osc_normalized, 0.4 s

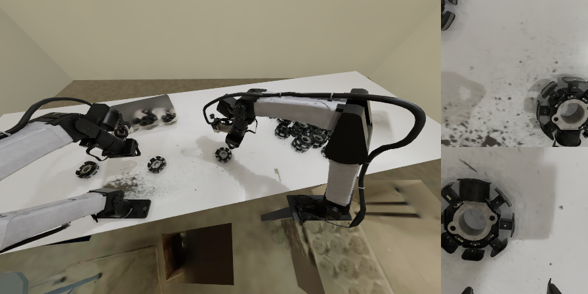R 274 -53 89, 7 13 -99, 92 -40 1, 48. L 204 391 108, 21 4 -98, 10 -99 -2, 46. Camera -61 1 573, 54 1 -84, 0 -100 -1

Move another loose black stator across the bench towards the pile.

[0.003, 0.001, -0.002, 0.000, 0.000, 0.000, -0.03, -0.027, 0.355, -0.003, 0.003, -0.001, 0.202, -0.03]
